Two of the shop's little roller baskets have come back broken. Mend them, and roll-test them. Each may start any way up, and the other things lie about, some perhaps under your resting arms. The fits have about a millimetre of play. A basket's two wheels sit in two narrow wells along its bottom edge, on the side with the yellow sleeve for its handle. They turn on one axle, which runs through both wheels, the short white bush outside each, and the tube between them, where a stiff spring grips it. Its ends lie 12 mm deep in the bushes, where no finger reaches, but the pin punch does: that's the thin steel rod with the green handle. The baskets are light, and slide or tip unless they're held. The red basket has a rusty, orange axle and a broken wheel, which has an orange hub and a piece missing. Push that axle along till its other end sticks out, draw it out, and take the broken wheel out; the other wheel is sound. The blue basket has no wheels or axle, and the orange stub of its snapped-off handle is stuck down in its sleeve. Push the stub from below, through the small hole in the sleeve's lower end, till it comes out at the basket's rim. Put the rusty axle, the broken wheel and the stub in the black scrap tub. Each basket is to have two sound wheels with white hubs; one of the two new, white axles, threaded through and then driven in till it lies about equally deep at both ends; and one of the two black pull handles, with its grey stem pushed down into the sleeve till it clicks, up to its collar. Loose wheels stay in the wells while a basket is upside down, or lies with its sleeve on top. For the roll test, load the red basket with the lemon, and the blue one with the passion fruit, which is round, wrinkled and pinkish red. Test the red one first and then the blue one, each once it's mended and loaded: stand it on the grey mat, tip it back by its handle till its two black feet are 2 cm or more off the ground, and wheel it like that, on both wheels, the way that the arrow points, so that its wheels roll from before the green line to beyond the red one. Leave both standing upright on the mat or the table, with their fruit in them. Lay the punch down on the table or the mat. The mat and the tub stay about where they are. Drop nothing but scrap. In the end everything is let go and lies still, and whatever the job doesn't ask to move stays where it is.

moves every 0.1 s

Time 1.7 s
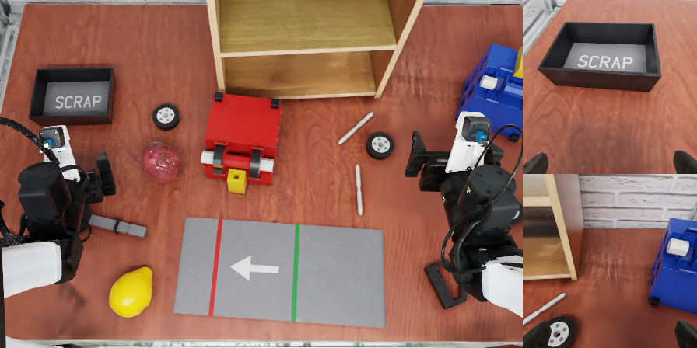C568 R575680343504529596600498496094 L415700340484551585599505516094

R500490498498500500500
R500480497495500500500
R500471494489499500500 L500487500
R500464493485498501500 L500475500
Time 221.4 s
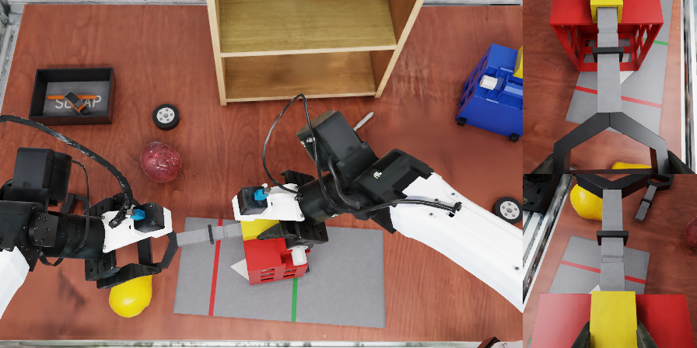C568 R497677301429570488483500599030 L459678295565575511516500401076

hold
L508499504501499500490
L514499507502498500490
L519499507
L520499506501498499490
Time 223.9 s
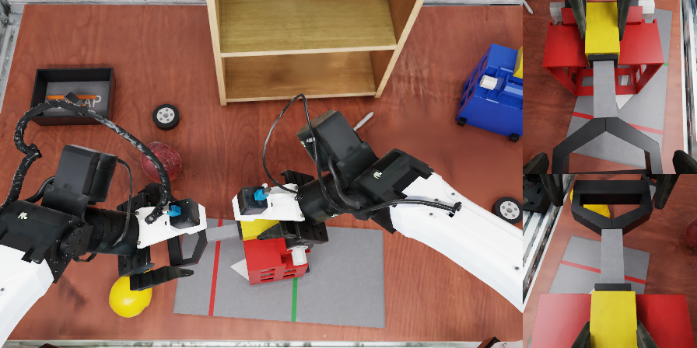C568 R497677301429570488483500599030 L471677296567574510515501401093

R500501501501499499522 L488494500500498503500
R500501501501499499522 L479484498500498503500
R500501501501499499519 L482484497
R504501499 L491487495
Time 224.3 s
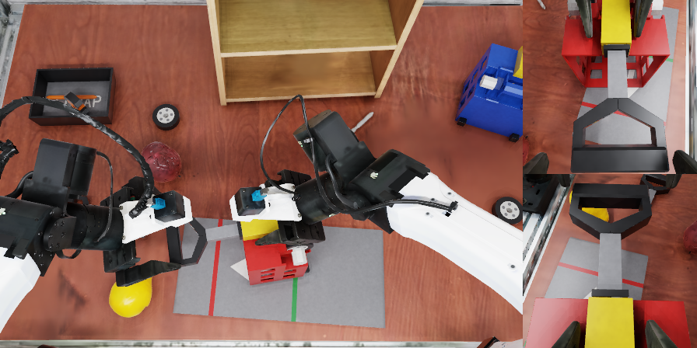C568 R496678302428569488482498598050 L466674298565575514518502402093

R504501499 L498496493
R504501499 L499499494
R512494501 L499498496
R519486502 L499498497
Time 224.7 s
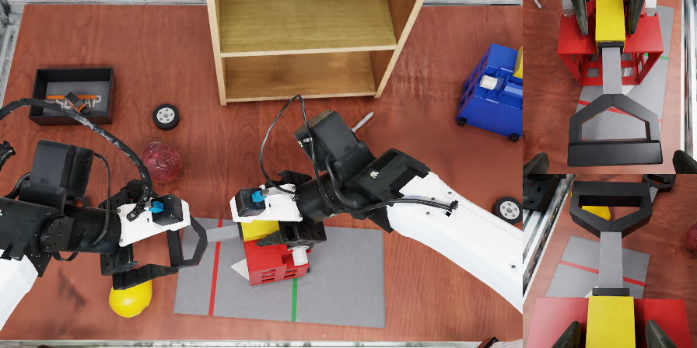C568 R497678301430570487481499598050 L466673296565575512517501401093

R532471503 L503481499499500503500
R544455505 L507464501499500504500
R550452504 L520466504498499507500
R547454498501500504500 L528484504495497510500
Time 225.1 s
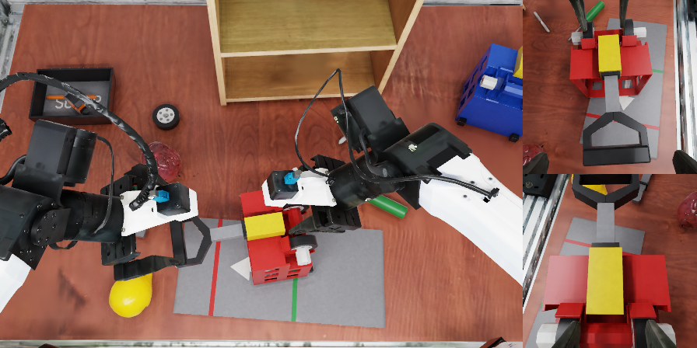C568 R511672305434574488484502599050 L472661297566575512512505401093

R542460492501498506500 L534502503492495513500
R526466490501497507500 L521508507493492511500
R525474492502497508500 L520510514497491511460
R524480494503497509500 L521513516499491510460
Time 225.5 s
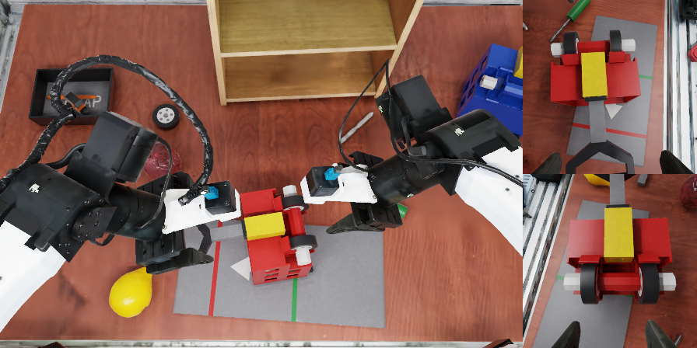C568 R523669304436576486484504599050 L481662296558581504511498401064

R525483495504497510500 L526514517500493509479
R523486495504498510500 L524513517501493508500
R515487492503497509500 L517509518503492506500
R509489492502498509500 L513508517504493505500
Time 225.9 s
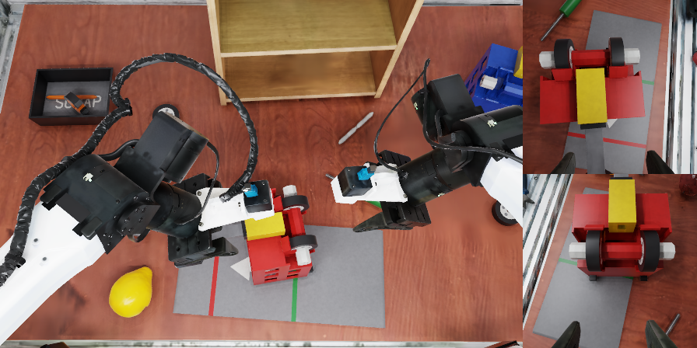C568 R532669305436575486482503598050 L489666297553585502512495401053

R505490494502499509500 L511509516504494504500
R503492495502500509500 L510509515504495504500
R502491496502500509500 L509509515504495503500
R501491497503500509500 L508507514504495503500
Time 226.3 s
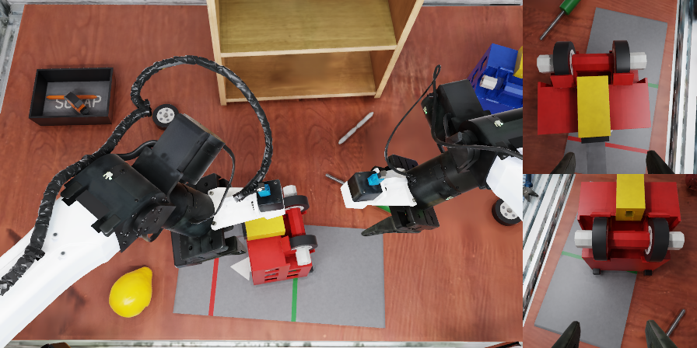C568 R535671304436575485481503598050 L491668298551586503513495401053

R501490498503501508500 L508507513504495503500
R501491498502501508500 L508508513504496503500
R500490498502501508500 L507507513504496503500
R498489498502501508500 L505505513504496502500
